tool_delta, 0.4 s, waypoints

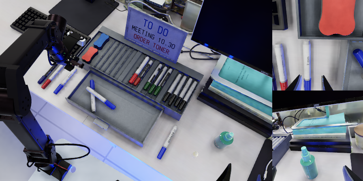R 305 702 79, 30 8 95, 94 17 -31, 88. L -257 778 481, 6 99 12, 86 1 -51, 25. Camera 867, 0 90 43, 100 0 0

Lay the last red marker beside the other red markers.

R500500500500500500500 L453424509499496502501
